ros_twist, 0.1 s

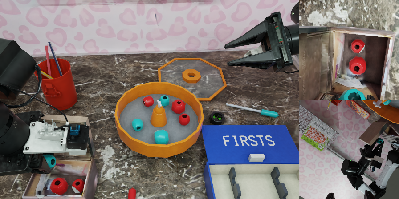R 355 -172 258, 5 96 -27, -79 -12 -60, 32. L 212 194 136, 17 -21 -96, -98 2 -18, 28. Camera -56 19 543, 71 -4 -70, -6 -100 0

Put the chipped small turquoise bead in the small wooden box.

right_twist: {linear: {x: 0.000, y: 0.000, z: 0.000}, angular: {x: 0.00, y: 0.00, z: 0.00}}
right_gripper: {position: 0.032}
left_twist: {linear: {x: 0.020, y: -0.015, z: -0.109}, angular: {x: 0.00, y: 0.02, z: 0.03}}
left_gripper: {position: 0.015}
